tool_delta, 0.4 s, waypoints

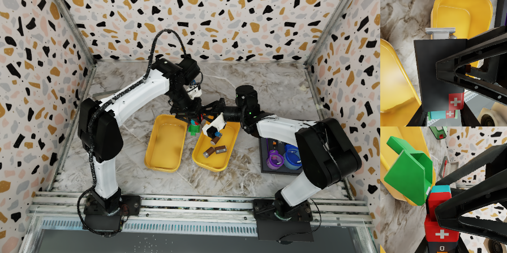R 30 687 456, -89 34 29, -26 -92 29, 27. L 2 673 413, 38 91 -15, 87 -40 -27, 38. Camera 842, -2 87 50, 100 2 0

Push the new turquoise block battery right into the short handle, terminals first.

R502500500500500500487 L484501493501501500499
